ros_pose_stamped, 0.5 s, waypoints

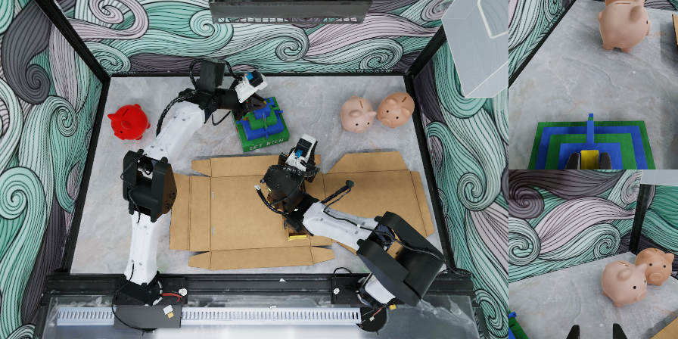R 371 -140 199, 87 -49 -4, -49 -87 3, 20. L 531 -9 149, 25 -83 -50, -96 -30 1, 12. Camera 39 10 893, 35 0 -94, 0 -100 0
right_pose: {position: {x: 0.3714, y: -0.1395, z: 0.1991}, orientation: {x: 0.700, y: -0.174, z: 0.666, w: 0.188}}
right_gripper: {position: 0.0203}
left_pose: {position: {x: 0.5310, y: -0.0085, z: 0.1485}, orientation: {x: 0.699, y: -0.511, z: 0.399, w: 0.302}}
left_gripper: {position: 0.0121}

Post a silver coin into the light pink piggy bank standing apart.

right_pose: {position: {x: 0.3916, y: -0.0796, z: 0.1391}, orientation: {x: 0.815, y: 0.073, z: 0.573, w: -0.031}}
right_gripper: {position: 0.0204}
left_pose: {position: {x: 0.5290, y: -0.0205, z: 0.1985}, orientation: {x: 0.701, y: -0.496, z: 0.407, w: 0.312}}
left_gripper: {position: 0.0000}
